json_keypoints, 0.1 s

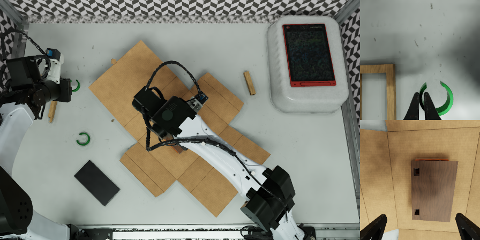R 330 5 94, 20 -10 -98, -70 -71 -7, 91. L 472 359 71, 52 -7 -85, -13 -99 0, 6. Camera 155 7 851, 25 -1 -97, -1 -100 1
{"right": {"points": [306.8, 17.2, 210.9, 369.4, 44.7, 97.7, 291.6, -34.5, 90.1]}, "left": {"points": [410.0, 367.4, 173.4, 470.2, 345.7, 71.1, 473.7, 371.5, 70.9]}}

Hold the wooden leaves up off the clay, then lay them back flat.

{"right": {"points": [300.2, 15.8, 202.3, 359.8, 35.6, 85.8, 281.7, -44.2, 85.7]}, "left": {"points": [410.1, 367.3, 173.5, 470.6, 348.7, 71.0, 473.3, 368.5, 70.9]}}
